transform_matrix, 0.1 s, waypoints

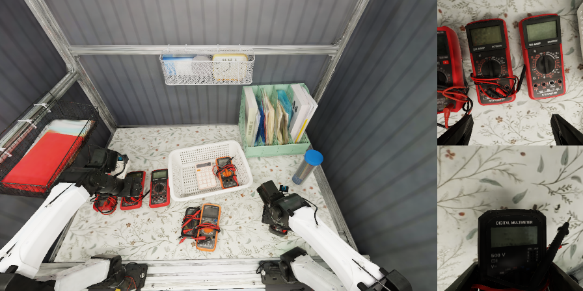R 163 -298 69, 19 -28 -94, -36 -91 20, 68. L 266 290 149, 32 0 -95, 0 -100 0, 85. Camera -52 -58 798, 63 -1 -77, -2 -100 0
right matrix: 0.915 -0.359 0.185 0.163 -0.301 -0.912 -0.280 -0.298 0.270 0.201 -0.942 0.069; gripper: 0.068
left matrix: 0.946 0.000 0.324 0.266 0.001 -1.000 -0.003 0.290 0.324 0.003 -0.946 0.149; gripper: 0.085

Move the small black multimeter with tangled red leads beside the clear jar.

right matrix: 0.946 -0.108 0.307 0.251 -0.035 -0.971 -0.236 -0.320 0.324 0.213 -0.922 0.079; gripper: 0.028
left matrix: 0.948 0.000 0.320 0.266 0.002 -1.000 -0.006 0.290 0.320 0.006 -0.947 0.149
